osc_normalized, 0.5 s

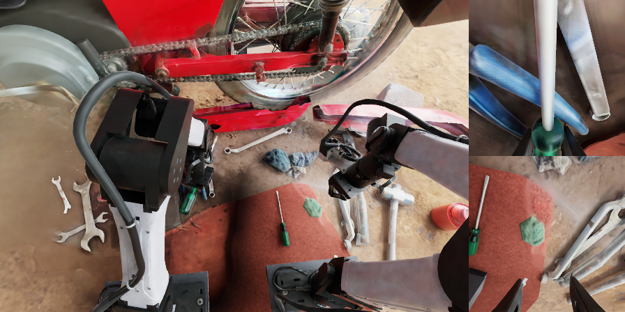R 221 -288 154, 0 0 -100, 42 -91 0, 43. L 293 112 33, -21 7 -97, -36 -93 1, 27. Camera 72 43 703, 44 -9 -90, -9 -99 6

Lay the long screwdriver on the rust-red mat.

[0.000, 0.000, 0.000, 0.003, -0.001, 0.004, 0.04, -0.024, 0.008, 0.172, -0.001, -0.002, 0.000, 0.63]
